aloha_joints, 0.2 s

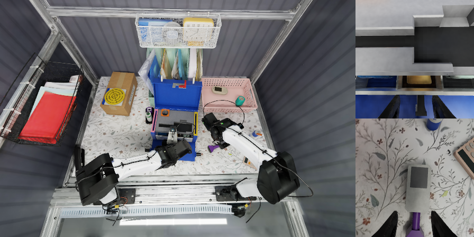R joints 25 89 59 -63 29 92, 263 -270 86, 18 -45 -88, -91 -40 2, 44. L joints -63 100 58 -19 -38 -46, 270 11 67, 71 -5 -70, -9 -100 -2, 45. Camera 1 1 850, 46 -2 -89, -3 -100 1
[-1.098, 1.751, 1.005, -0.329, -0.663, -0.796, 0.49, 0.435, 1.559, 1.036, -1.092, 0.511, 1.607, 0.48]

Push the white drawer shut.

[-1.064, 1.786, 1.046, -0.300, -0.649, -0.756, 0.48, 0.433, 1.551, 1.024, -1.090, 0.533, 1.625, 0.48]
